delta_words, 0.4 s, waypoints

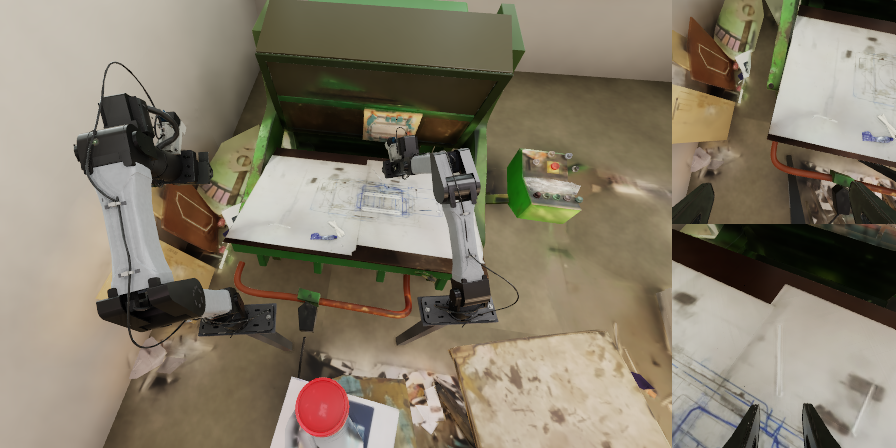R 195 948 736, -28 79 54, 94 13 31, 29. L -345 542 412, -2 88 48, 100 0 5, 92. Camera 1021, -1 89 46, 100 1 0

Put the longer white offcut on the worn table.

R left 21 down 58 away 28 cw 1 open 1 L right 0 tipaway 0
